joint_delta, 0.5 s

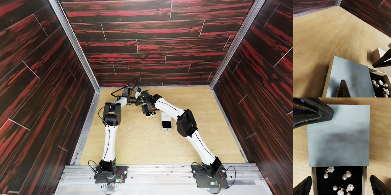R joints 42 145 133 -59 11 27, 441 47 48, 36 6 -93, 22 -97 2, 93. L joints -7 145 107 -15 67 25, 530 90 51, 13 -94 -33, -88 -26 41, 0. Camera -112 61 892, 63 1 -78, -1 -100 -3

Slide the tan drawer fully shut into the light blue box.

R500487499501501505501 L498508496472480497500
